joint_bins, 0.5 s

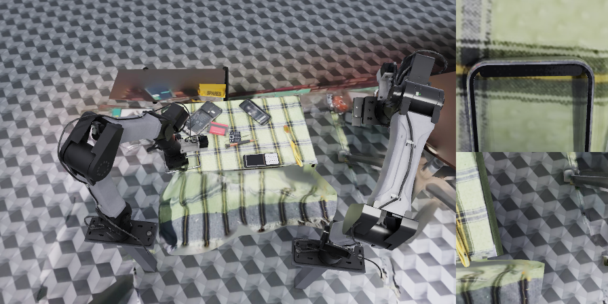R joints -14 76 100 -83 -6 -13, 277 -358 323, 51 -1 -86, 0 -100 2, 92. L joints -24 95 50 -36 11 45, 257 168 16, 6 -23 -97, -94 -35 3, 52. Camera -285 -48 1015, 51 6 -86, 11 -99 0

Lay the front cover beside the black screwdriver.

128 128 128 128 128 128 255 128 120 135 115 127 131 135
